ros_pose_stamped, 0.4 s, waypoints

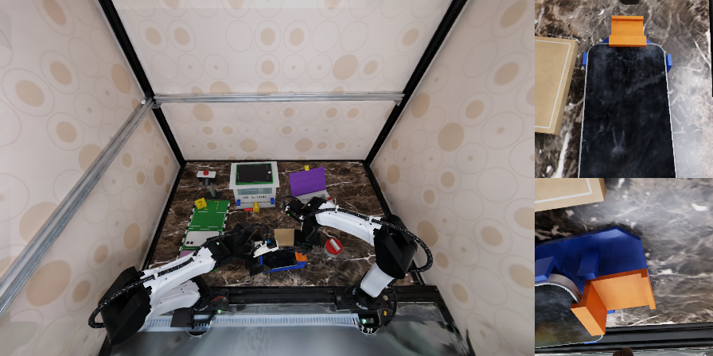R 153 -90 88, -28 7 -96, -15 -99 -3, 0. L 133 58 97, 8 -71 -70, -99 -13 2, 94. Camera -130 60 887, 64 -1 -76, -1 -100 0
right_pose: {position: {x: 0.1531, y: -0.0902, z: 0.0883}, orientation: {x: -0.986, y: 0.075, z: 0.146, w: 0.024}}
right_gripper: {position: 0.0000}
left_pose: {position: {x: 0.1330, y: 0.0581, z: 0.0969}, orientation: {x: 0.696, y: -0.607, z: 0.282, w: 0.261}}
left_gripper: {position: 0.0942}

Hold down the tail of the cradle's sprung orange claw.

right_pose: {position: {x: 0.1486, y: -0.0961, z: 0.0889}, orientation: {x: -0.985, y: 0.077, z: 0.154, w: 0.011}}
left_gripper: {position: 0.0946}
